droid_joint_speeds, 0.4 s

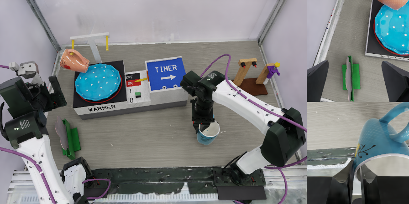R joints 38 85 72 -78 -1 45, 156 -149 139, -1 0 -100, -10 -99 0, 7. L joints 25 46 68 -53 9 6, 216 387 304, 84 23 -50, 25 -97 -1, 87. Camera -193 7 938, 51 2 -86, -1 -100 -3

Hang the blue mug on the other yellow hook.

[0.22, 0.01, 0.34, -0.09, 0.06, -0.01, 1.00, 0.00, 0.00, 0.00, 0.00, 0.00, 0.00, 0.00]
